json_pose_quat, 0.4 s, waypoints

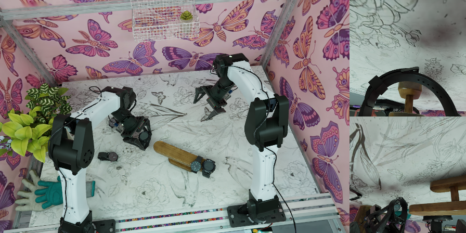R 389 -164 146, -14 52 -84, -89 -44 -13, 89. L 315 82 74, -36 -45 -82, 85 -51 -9, 70. Camera -87 -17 865, 54 -4 -84, -10 -99 -2
{"right": {"position": [0.389, -0.164, 0.146], "rotation": [0.197, -0.825, 0.490, 0.201], "gripper": 0.089}, "left": {"position": [0.315, 0.082, 0.074], "rotation": [0.110, 0.823, 0.481, -0.283], "gripper": 0.070}}

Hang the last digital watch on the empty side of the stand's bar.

{"left": {"position": [0.307, 0.069, 0.080], "rotation": [0.113, 0.823, 0.480, -0.281], "gripper": 0.066}}
